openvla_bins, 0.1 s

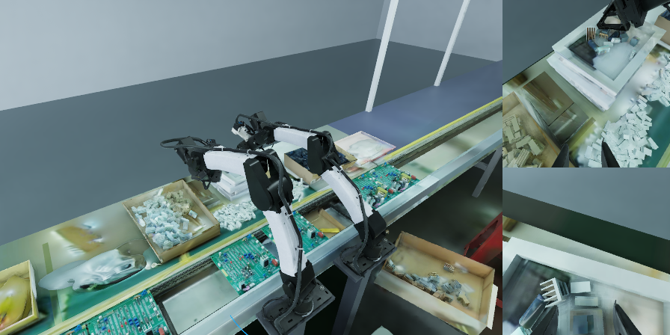R -52 -75 1351, -62 31 72, 56 -48 68, 48. L -144 26 1092, 11 13 98, 99 9 -13, 27. Camera 824, 0 -83 -56

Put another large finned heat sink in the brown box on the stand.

128 132 130 126 128 127 134 128 128 128 128 128 128 75
